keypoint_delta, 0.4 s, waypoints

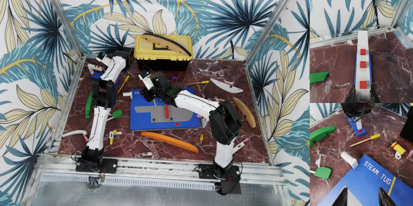R -52 821 548, -59 62 51, 71 9 70, 41. L -299 879 733, -80 54 26, 31 1 95, 18. Camera 979, 1 87 50, 100 -1 0

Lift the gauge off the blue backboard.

R498499500495497498501497505 L502498498494500485505501519
